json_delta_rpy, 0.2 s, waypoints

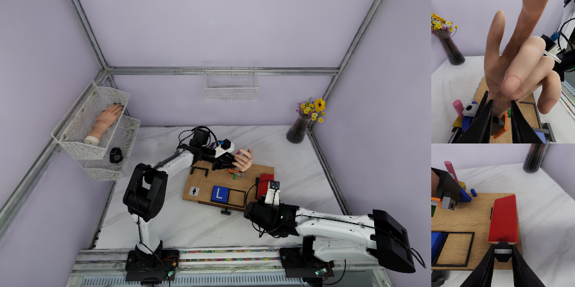R 208 -165 116, 79 -17 -59, -21 -98 0, 24. L 338 -27 195, -13 -95 -29, -99 13 3, 28. Camera -119 71 883, 63 -2 -77, -2 -100 1

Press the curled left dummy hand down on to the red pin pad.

{"right": {"position": {"x": 0.0, "y": 0.2, "z": 0.0}, "grip": 0.20}, "left": {"position": {"x": -4.3, "y": -26.4, "z": -4.0}, "rotation": {"roll": 8.7, "pitch": -3.0, "yaw": 1.8}}}
